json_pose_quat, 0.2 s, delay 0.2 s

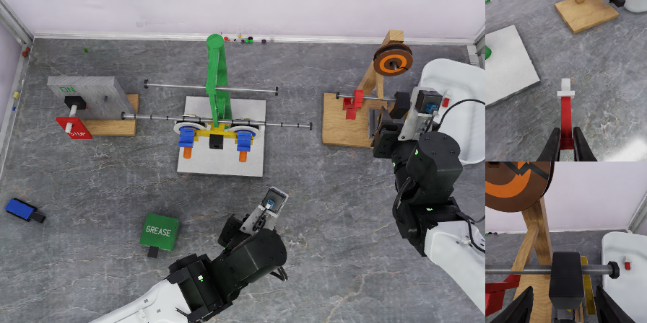R 476 -283 165, 94 -6 -33, -6 -100 0, 54. L 276 -35 105, 64 -36 -67, -50 -87 -1, 13. Camera 142 2 817, 33 1 -94, 3 -100 0
{"right": {"position": [0.476, -0.283, 0.165], "rotation": [0.019, 0.816, -0.023, 0.577], "gripper": 0.054}, "left": {"position": [0.276, -0.035, 0.105], "rotation": [0.101, 0.884, -0.236, 0.390], "gripper": 0.013}}

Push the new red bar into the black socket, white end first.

{"right": {"position": [0.476, -0.284, 0.165]}, "left": {"position": [0.296, 0.057, 0.154], "rotation": [0.010, 0.913, -0.023, 0.408], "gripper": 0.000}}
